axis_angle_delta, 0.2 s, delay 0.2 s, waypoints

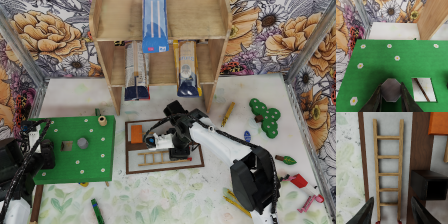R 367 -15 46, 0 28 -96, 100 9 3, 61. L 331 385 193, 79 3 -62, 3 -100 0, 28. Camera -8 14 926, 53 -2 -85, -2 -100 1

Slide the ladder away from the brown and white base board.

right position: -0.2 0.2 -1.7; rotation: -0.10 0.51 -0.85 1.2; gripper: 6.0
left position: 0.1 0.0 0.1; rotation: -0.19 -0.89 -0.42 0.4; gripper: 0.0
